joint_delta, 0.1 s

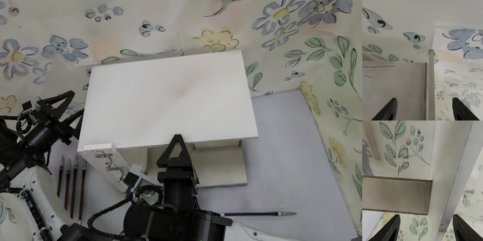R joints 81 87 74 -25 76 -56, 219 87 321, 99 2 -15, 15 7 99, 70. L joints 48 80 64 -19 78 -61, 332 355 316, 84 -53 -11, 15 2 99, 70. Camera 38 5 881, 40 14 -91, 5 -99 -13

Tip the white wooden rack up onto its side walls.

R505506524520535486499 L497484497522523475499
